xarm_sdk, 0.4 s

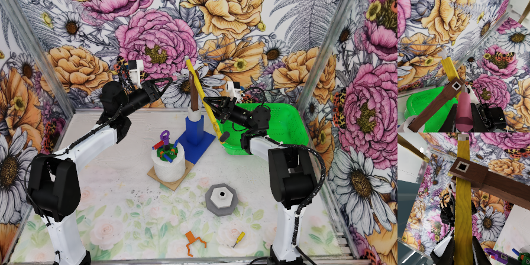R 467 -89 322, 31 91 27, 38 14 -91, 20. L 504 37 378, 54 -82 19, -66 -27 70, 15. Camera -145 -50 876, 65 -1 -76, -2 -100 0
right.set_servo_cartesian([466.7, -89.0, 321.5, -73.3, -17.4, -24.1])
right.set_gripper_position(182)
left.set_servo_cartesian([503.8, 36.8, 377.8, 74.6, -43.6, 44.1])
left.set_gripper_position(142)

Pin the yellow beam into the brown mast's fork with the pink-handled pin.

right.set_servo_cartesian([466.8, -88.9, 321.6, -73.4, -17.3, -24.1])
right.set_gripper_position(0)
left.set_servo_cartesian([511.0, 34.0, 363.8, 77.2, -43.2, 42.3])
left.set_gripper_position(0)
